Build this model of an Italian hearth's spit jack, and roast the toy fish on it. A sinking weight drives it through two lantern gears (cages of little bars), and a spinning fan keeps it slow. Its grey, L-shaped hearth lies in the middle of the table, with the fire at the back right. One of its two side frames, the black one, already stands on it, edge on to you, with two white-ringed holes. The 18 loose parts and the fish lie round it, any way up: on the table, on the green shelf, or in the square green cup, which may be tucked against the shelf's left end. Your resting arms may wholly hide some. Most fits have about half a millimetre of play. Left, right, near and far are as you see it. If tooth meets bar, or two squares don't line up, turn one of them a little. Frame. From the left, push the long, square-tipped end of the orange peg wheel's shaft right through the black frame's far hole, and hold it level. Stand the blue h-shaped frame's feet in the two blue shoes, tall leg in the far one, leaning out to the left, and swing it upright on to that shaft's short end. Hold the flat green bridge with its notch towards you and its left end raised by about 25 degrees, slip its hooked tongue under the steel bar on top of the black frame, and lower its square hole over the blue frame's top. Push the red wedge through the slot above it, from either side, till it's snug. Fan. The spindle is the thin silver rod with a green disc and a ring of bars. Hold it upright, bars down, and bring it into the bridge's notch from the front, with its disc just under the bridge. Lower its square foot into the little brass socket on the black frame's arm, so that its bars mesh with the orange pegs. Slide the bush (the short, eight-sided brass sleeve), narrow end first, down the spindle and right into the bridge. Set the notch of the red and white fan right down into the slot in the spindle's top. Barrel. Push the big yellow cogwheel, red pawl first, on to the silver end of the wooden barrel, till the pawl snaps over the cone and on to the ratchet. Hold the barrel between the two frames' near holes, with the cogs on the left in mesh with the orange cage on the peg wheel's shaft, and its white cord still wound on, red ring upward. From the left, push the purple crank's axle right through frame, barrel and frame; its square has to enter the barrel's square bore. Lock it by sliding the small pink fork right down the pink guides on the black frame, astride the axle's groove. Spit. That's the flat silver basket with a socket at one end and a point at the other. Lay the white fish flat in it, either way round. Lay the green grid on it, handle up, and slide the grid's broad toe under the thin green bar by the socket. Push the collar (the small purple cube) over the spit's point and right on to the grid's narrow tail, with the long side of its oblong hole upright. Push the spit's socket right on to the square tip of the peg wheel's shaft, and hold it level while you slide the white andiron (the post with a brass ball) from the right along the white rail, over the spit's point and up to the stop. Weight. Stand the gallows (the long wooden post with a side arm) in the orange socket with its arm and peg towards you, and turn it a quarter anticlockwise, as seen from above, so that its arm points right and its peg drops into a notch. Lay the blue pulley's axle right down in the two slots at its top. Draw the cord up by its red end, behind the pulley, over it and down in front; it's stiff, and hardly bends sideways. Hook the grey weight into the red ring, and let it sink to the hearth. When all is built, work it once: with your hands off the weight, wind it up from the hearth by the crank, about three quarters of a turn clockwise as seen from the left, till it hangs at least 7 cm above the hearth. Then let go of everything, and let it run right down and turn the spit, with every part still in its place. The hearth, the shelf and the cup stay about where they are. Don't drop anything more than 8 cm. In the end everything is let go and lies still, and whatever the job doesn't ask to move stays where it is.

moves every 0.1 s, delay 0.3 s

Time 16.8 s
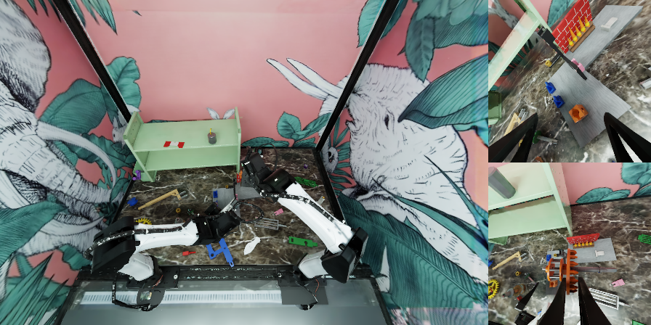C551 R509657358484573567598517504015 L483700339510561579575547454093

R463519513508502499490 L499505493509499501500
R464521513507502499490 L494500501506497500500
R466525512507502499490 L491501503504496502500
R467529510506502499490 L490504501503497503500
R469530509506502499490 L489505501503497504500
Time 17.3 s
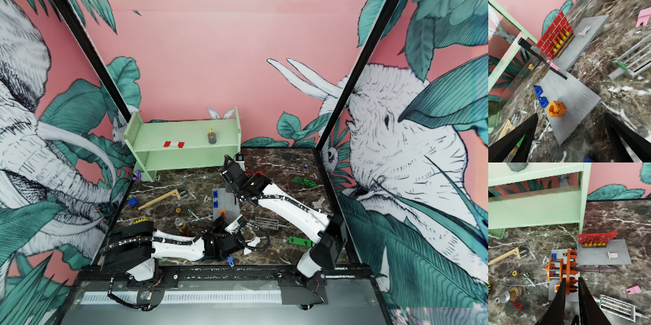C551 R494667359486572568599511509015 L490706330517552584571553453093

R471534508506503498490 L490505500502498504500
R474539507505503497490 L494504500501499503500
R477540507505503497490 L497503500
R484531507504503498490 L498502499
R488526508504503499490 L499502499
